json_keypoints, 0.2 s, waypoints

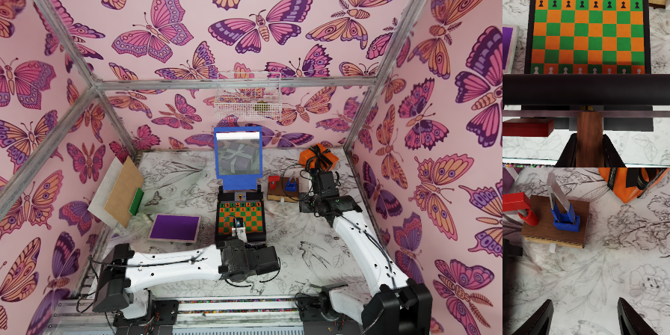R 316 -267 178, 57 0 -82, 0 -100 0, 60. L 147 -13 150, 51 1 -86, 4 -100 1, 22. Camera -93 -46 888, 63 -1 -78, -2 -100 -1
{"right": {"points": [248.1, -266.7, 276.5, 315.8, -226.9, 177.4, 316.1, -306.7, 177.6]}, "left": {"points": [85.3, -14.6, 253.4, 147.5, -34.3, 150.6, 145.9, 7.4, 150.1]}}

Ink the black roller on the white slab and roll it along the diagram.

{"right": {"points": [247.9, -266.3, 275.8, 315.7, -226.8, 176.7, 315.7, -306.7, 177.1]}, "left": {"points": [84.4, -12.3, 240.0, 143.2, -26.8, 135.3, 142.6, 4.1, 135.3]}}
